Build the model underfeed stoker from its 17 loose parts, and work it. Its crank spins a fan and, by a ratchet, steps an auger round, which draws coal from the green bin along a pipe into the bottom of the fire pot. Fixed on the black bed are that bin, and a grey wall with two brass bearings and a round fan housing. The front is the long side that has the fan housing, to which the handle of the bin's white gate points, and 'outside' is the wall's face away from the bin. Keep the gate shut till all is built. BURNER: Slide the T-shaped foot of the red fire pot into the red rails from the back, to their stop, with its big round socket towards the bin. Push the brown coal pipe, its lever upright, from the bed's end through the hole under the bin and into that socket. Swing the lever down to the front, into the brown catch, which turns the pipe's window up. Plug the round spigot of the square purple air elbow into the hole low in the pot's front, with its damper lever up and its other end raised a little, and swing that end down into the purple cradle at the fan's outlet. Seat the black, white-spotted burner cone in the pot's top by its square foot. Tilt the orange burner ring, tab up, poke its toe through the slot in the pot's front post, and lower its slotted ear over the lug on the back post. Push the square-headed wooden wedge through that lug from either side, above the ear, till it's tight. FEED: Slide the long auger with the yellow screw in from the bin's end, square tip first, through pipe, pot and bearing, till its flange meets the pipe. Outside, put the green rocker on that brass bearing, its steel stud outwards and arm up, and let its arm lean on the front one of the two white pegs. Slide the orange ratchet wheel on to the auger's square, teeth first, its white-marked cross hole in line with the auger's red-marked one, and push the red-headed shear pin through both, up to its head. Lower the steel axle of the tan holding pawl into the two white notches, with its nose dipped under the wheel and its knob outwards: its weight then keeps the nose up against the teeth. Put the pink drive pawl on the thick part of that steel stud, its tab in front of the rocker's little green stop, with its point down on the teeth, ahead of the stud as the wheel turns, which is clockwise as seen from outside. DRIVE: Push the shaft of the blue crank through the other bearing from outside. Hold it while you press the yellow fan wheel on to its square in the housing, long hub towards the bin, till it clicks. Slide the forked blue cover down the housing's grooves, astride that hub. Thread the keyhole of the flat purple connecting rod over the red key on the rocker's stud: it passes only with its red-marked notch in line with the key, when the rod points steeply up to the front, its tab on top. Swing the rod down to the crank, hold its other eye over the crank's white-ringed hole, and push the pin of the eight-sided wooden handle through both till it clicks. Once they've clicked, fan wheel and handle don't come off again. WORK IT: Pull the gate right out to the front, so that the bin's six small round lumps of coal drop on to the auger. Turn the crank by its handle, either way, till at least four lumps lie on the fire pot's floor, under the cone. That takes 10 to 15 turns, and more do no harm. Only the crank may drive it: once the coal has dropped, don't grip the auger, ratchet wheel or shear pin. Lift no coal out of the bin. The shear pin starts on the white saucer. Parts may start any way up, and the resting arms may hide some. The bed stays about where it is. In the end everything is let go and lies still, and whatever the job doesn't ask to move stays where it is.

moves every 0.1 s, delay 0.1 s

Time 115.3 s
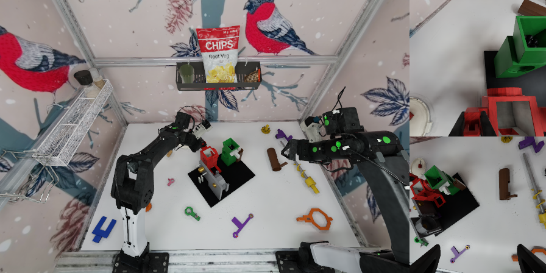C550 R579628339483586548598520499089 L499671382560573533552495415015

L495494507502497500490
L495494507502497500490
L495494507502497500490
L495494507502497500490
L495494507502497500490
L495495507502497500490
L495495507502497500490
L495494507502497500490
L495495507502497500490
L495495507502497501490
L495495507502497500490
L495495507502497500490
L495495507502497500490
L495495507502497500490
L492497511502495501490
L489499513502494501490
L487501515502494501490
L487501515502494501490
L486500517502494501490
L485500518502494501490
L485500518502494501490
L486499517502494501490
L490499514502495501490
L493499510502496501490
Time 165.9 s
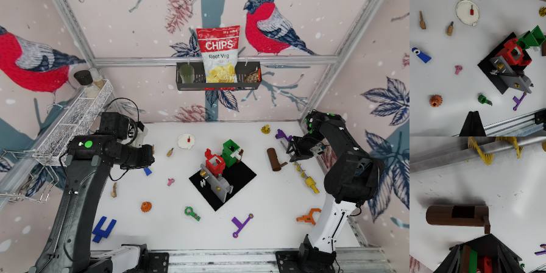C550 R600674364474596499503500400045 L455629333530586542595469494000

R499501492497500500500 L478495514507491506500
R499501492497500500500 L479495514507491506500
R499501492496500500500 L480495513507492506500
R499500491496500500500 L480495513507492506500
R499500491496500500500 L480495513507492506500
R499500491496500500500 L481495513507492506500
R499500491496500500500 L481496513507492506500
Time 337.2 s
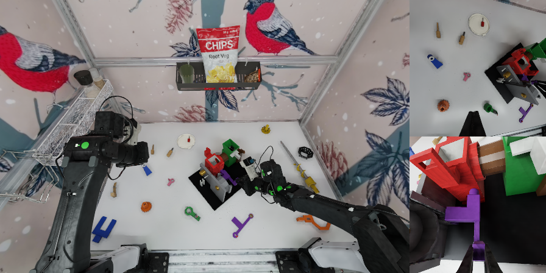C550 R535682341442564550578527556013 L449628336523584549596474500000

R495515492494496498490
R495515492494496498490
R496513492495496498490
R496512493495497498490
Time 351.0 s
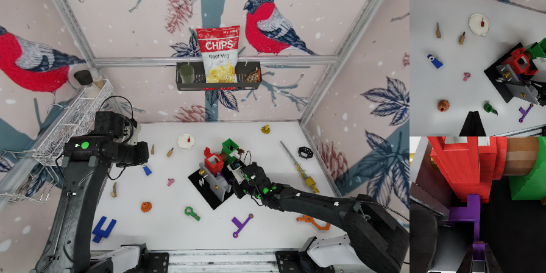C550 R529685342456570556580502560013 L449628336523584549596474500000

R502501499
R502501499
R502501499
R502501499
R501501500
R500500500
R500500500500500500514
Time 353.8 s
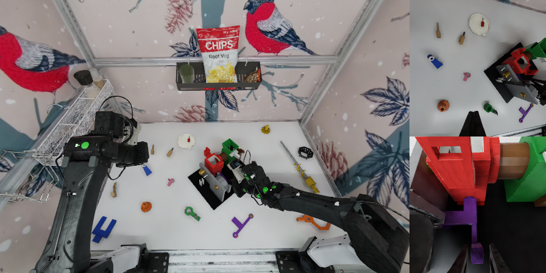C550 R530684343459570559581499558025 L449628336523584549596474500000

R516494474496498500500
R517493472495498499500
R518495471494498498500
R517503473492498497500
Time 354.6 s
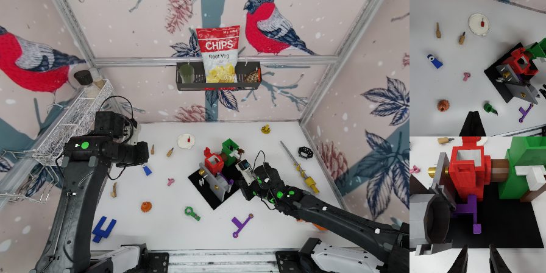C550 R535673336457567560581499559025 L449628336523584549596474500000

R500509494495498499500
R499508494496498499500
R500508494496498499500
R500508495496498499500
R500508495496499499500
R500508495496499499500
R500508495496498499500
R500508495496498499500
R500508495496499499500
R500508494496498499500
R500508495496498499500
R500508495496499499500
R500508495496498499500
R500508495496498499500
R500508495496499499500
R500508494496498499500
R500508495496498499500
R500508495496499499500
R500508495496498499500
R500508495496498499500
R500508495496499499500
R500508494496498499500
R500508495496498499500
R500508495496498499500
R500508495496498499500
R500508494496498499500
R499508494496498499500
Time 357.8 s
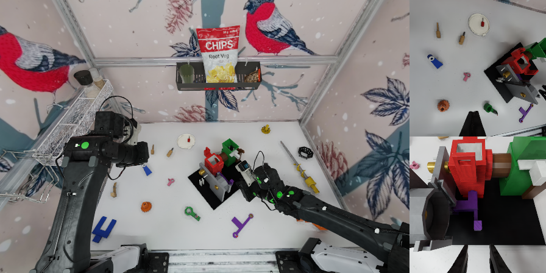C550 R535674335457569559581500559025 L449628336523584549596474500000

R500505496
R499505497
R506506500496503500500
R513507503494508500500
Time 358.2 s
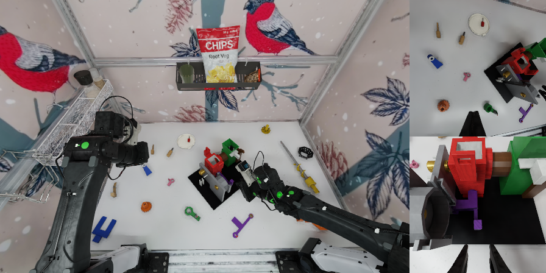C550 R535675335458569559581499559025 L449628336523584549596474500000

R523509508492514499506
R531510512490519499506
R537509516490523499508
R540510517490525499505
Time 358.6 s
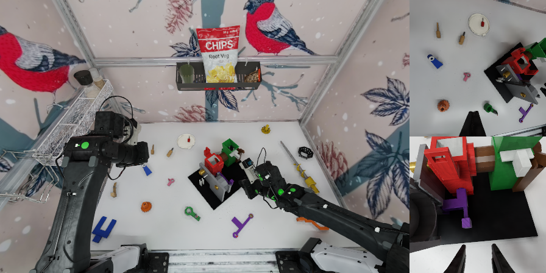C550 R541675338464572560587502549031 L449628336523584549596474500000

R542510516490526500508
R542510516489527500505
R543510515490528500507
R542509515490528500505
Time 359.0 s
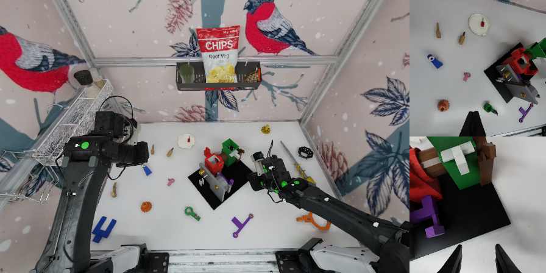C550 R554676345481577561597506522041 L449628336523584549596474500000

R543510514490528500508
R544510514490528500506
R544510514491528500507
R544510513491528500505
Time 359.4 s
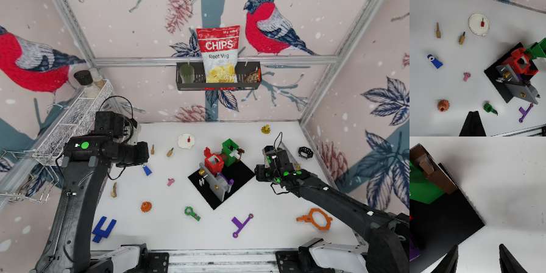C550 R566677352496581559600508495050 L449628336523584549596474500000

R545510513491528500507
R545510513492528499505
R546510513492528499508
R546510512492528499505
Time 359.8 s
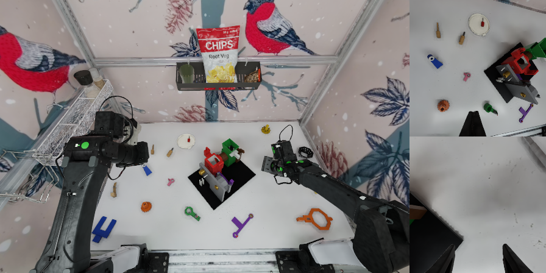C550 R579678358511584553595508469058 L449628336523584549596474500000

R547510512492529499507
R547510511492529499505
R547511510492529499508
R547511509492529499505
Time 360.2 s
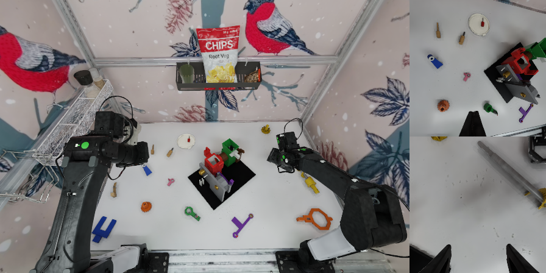C550 R590679365522586546584507447065 L449628336523584549596474500000

R535510502493521498500
R535510501493521498505
R537511502492522498505
R533510502493519498500
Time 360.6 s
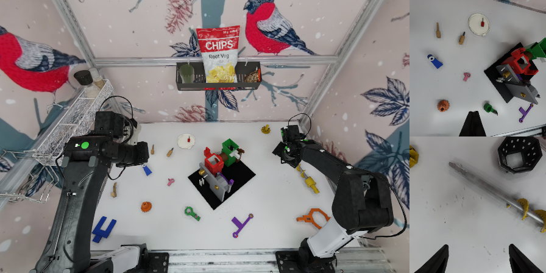C550 R601679370531587538571506430071 L449628336523584549596474500000

R537511502493520498505
R538512500492522497505
R533511501492519497500
R537512501492520497506
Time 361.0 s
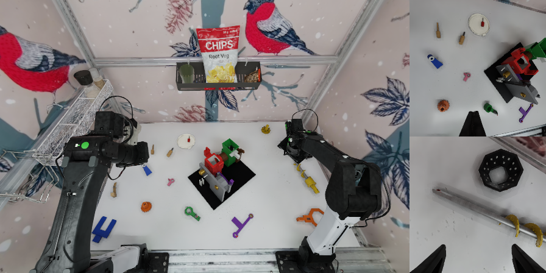C550 R612680377539587529555504416077 L449628336523584549596474500000

R539513499491521497506
R535512499492519497500
R538513499492520497500
R538514497491521496500
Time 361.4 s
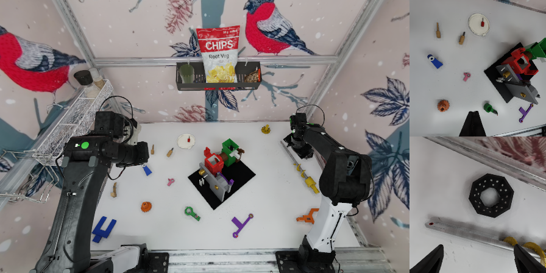C550 R622681382544587521540502408082 L449628336523584549596474500000

R533513497491518497500
R533518494491517497506
R530522489490514497506
R524521488491511497500
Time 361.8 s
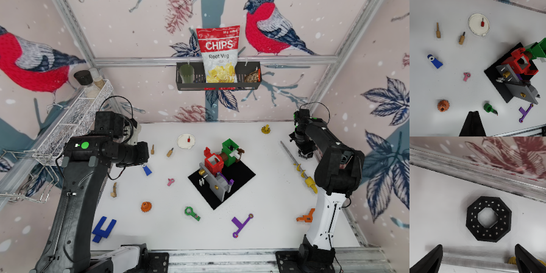C550 R631683386547587513525501403087 L449628336523584549596474500000

R518525486490507498500
R512525485490504498500
R509522487492502498500
R507517488493502498500
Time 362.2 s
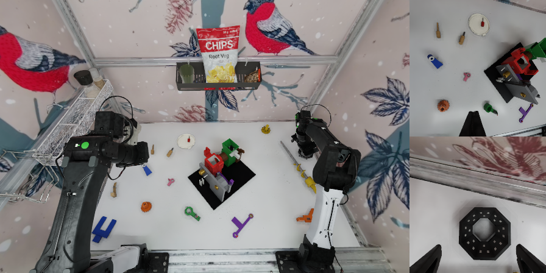C550 R634687386548587508521498402087 L449628336523584549596474500000

R507513488494502498500
R503504491496501499500
R500494495498500500500
R500495495
R500495495
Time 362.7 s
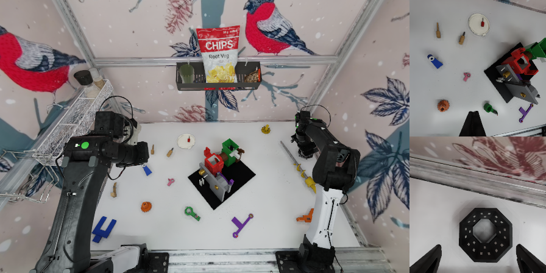C550 R634687386548587509521499402087 L449628336523584549596474500000

R500499492
R500501491496501500500
R500501490496501500500
R500501490496501500500
R501501490496501500500
R501501490496501500500
R501501490496501500500
R500501490496501500500
R500501490496501500500
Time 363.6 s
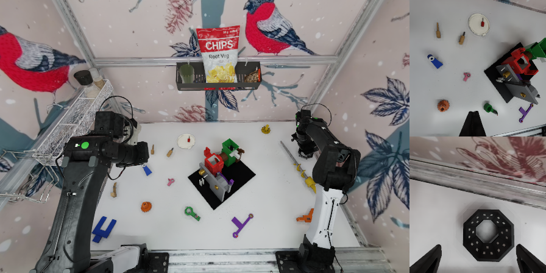C550 R635686387549587510521500402087 L449628336523584549596474500000

R500501491497501500500
R501501492
R501501492
R500501493
R500501493
R500501493
R501501492
R500501493
R500501493
R500501493
R501501492
R504509487495501500500
R507517483492501500500
R511523483493501500500
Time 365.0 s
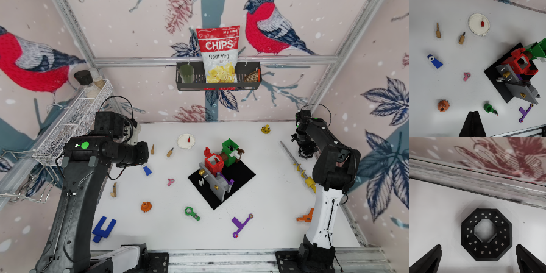C550 R634686386548587509521498402087 L449628336523584549596474500000

R515525487494502500500
R513522490495501500500
R512520495497500499500
R509525496496500500500
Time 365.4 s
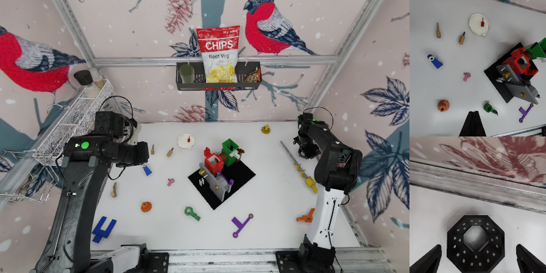C550 R638689384548587506519496402087 L449628336523584549596474500000

R507525495496500500500
R506523494495500500500
R505522494495500500500
R504521493495500500500
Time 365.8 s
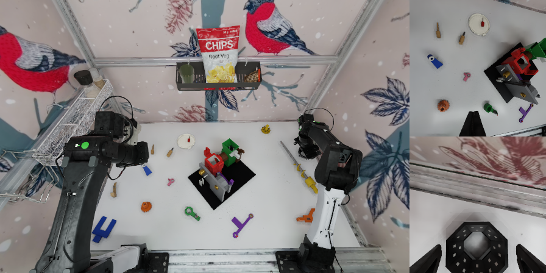C550 R639691384549587507519497402087 L449628336523584549596474500000

R503520493495500500500
R502514498497500500500
R501508503500499500500
R501508502
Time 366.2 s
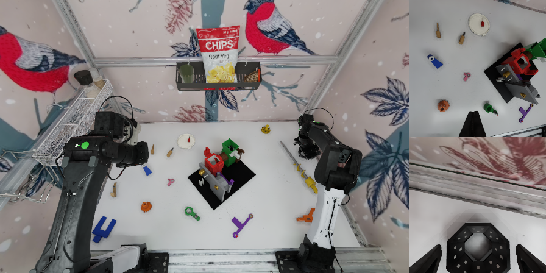C550 R639692385549587507520497402087 L449628336523584549596474500000

R502508501
R501509499
R501510498
R501510498
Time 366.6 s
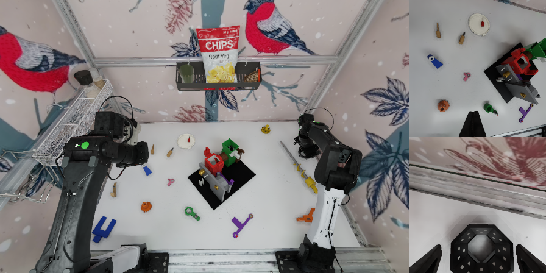C550 R640691386549587509520499402087 L449628336523584549596474500000

R501510498
R501510497
R501510497
R501510497
R500510497
R500510497
R500510497
R500510497
R500513496496500501500
R500516495495500501500
R500518494495500501500
R500517495495500501500
R500514495496500501500
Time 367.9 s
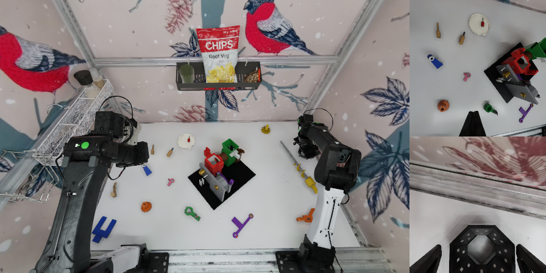C550 R640693386549587509520498402087 L449628336523584549596474500000

R500508496
R501503498499500500500
R501503498
R501503498
R501504498
R501503498
R501504498
R501504498
R501503498
R501504498
R500504498
R500504498
R500504498
R501504498
R501504497
R501503498
R501504497
R500504497
R500504497
R500504497
R500505496497500500500
R500507495497500501500
R500507495497500501500
R500507495497500501500
R500505496
R500503497498500500500
R500503497
R501503498
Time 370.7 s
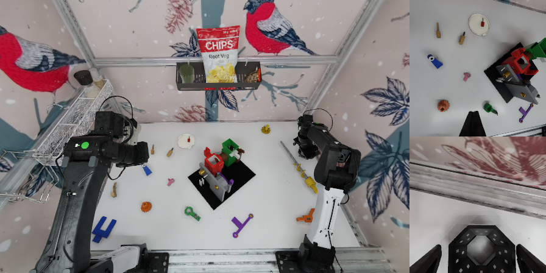C550 R640693386549587508520498402087 L449628336523584549596474500000

R501503498
R501503498
R501503498
R501503498
R500503498
R500503498
R501503498
R501503498
R501503498
R500503499
R500503499
R500503499
R500503499
R500502499
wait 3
R501501499500500500460
R500501499500500500460
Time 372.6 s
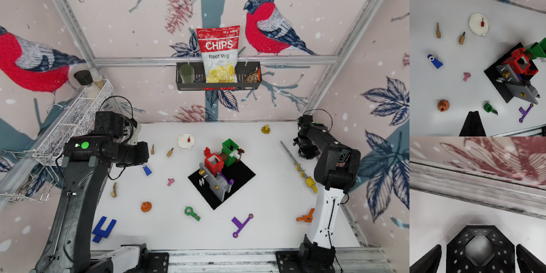C550 R640693385549587508520497402073 L449628336523584549596474500000

R500501500500500500460
R500501499500500500460
R500501499500500500460
hold
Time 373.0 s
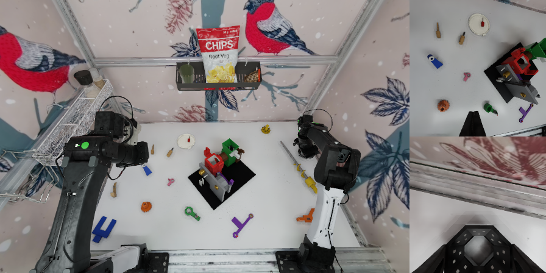C550 R640693385549587508520497402074 L449628336523584549596474500000

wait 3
R500489500501500500490
R500478500502500499490
R496466500503501499490
R492454501504502499490
R488441500505502498490
R486432498506501497490
R486422491505499496490
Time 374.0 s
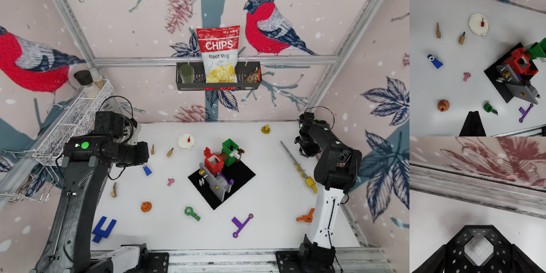C550 R639688385548587506519496402074 L449628336523584549596474500000

R488413486505498495490
R494427488505499495490
R495426484504499495490
R493425480503498495490
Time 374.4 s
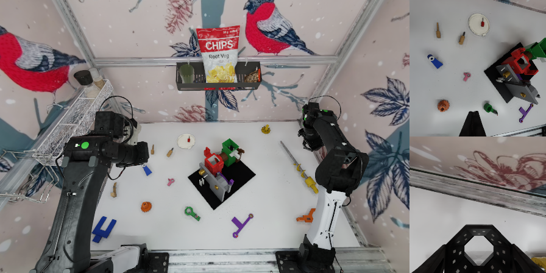C550 R636671383550586509521498402074 L449628336523584549596474500000

R483422476502495495490
R474418473503492495490
R477435476503493495490
R471450479503492495490
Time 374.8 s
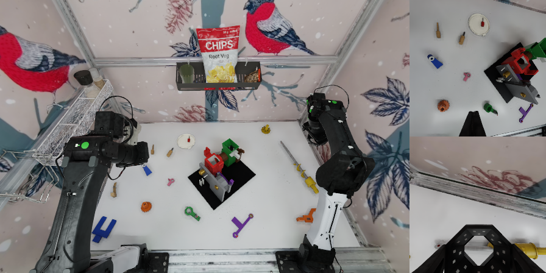C550 R632654379551585511525498403074 L449628336523584549596474500000

R467464481502491496490
R466474483501490496490
R460477485502488496490
R459478486504487496490
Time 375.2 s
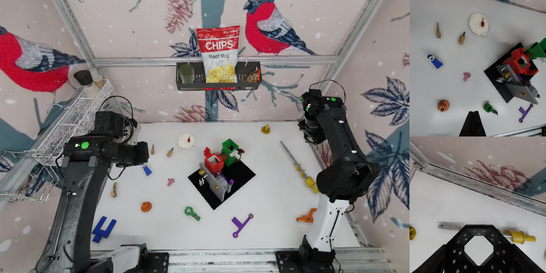C550 R622647374551584515534496406074 L449628336523584549596474500000

R458477488506487496490
R457477492507486496490
R457478493508486497490
R458481493508486497490
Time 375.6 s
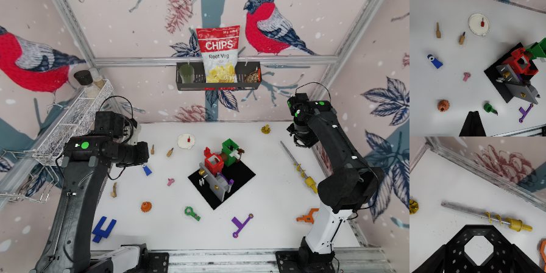C550 R608646370550584521548494412074 L449628336523584549596474500000

R457482493508486497490
R457481494508486497490
R457481494508486498490
R458482493508486498490
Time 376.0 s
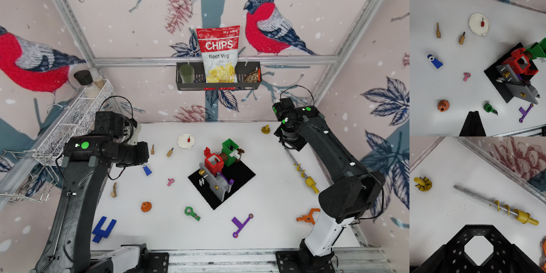C550 R593646368547583530561494421074 L449628336523584549596474500000

R458482492508486498490
R458482492509486499490
R457481493509486499490
R457481492509486499490
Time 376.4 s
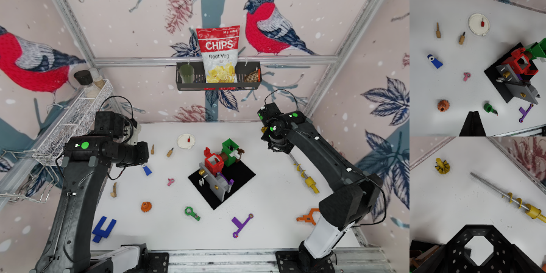C550 R579647365542582538573494432074 L449628336523584549596474500000

R457481493508486499490
R457484494507487500490
R457486497507488500490
R457488499507488500490
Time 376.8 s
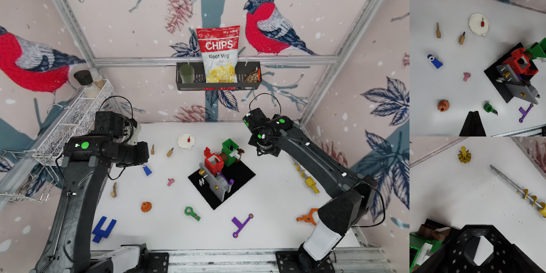C550 R562646362535581547584494446074 L449628336523584549596474500000

R466489502507491500490
R464489502506490500490
R460489501506490500490
R453487498507488500490
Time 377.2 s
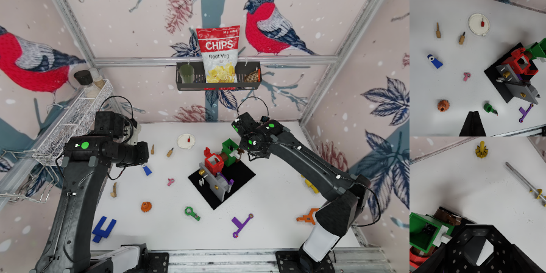C550 R553647361531580551589494454074 L449628336523584549596474500000

R464486499507491501490
R465486499507491501490
R463486500507491501490
R456487499507490501490
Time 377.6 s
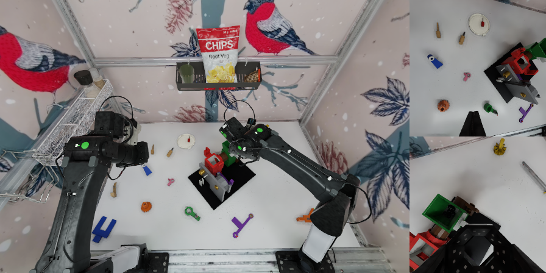C550 R542647359526579555593494465074 L449628336523584549596474500000

R463488498506492501490
R463490499506492501490
R463490500506492502490
R455490500507491502490
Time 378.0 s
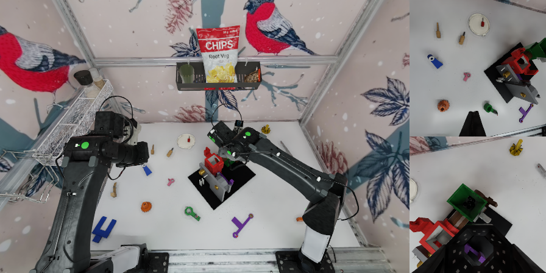C550 R530647358521579558596494474074 L449628336523584549596474500000

R451498502507491502490
R452505507507492502490
R461507511506495502490
R474512515505498501490
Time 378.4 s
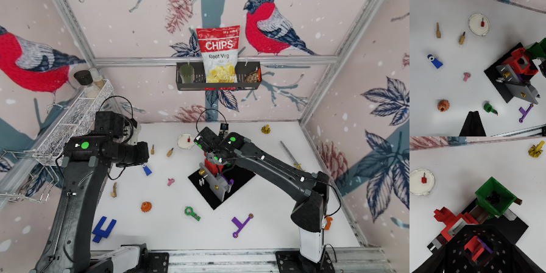C550 R517651358516578561598493483074 L449628336523584549596474500000

R484511516506500501490
R490510515506500501490
R493511514505501501490
R495508511504501501490
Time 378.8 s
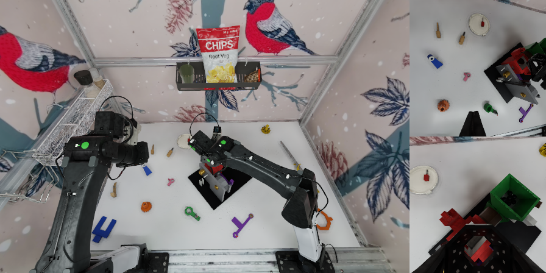C550 R513658361516577562599492485074 L449628336523584549596474500000

R496508510504501501490
R498507509504501501490
R498506508504501501490
R498503508504501501490
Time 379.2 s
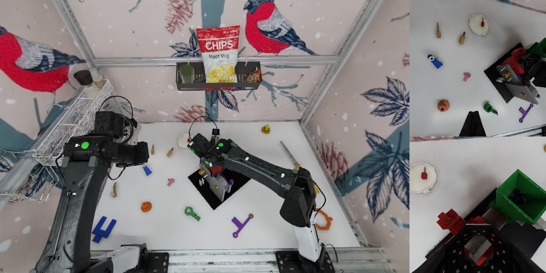C550 R512663362516577562599492485074 L449628336523584549596474500000

R498498507504501502490
R499495506505501502490
R500495505504501502490
R500493504504501502490
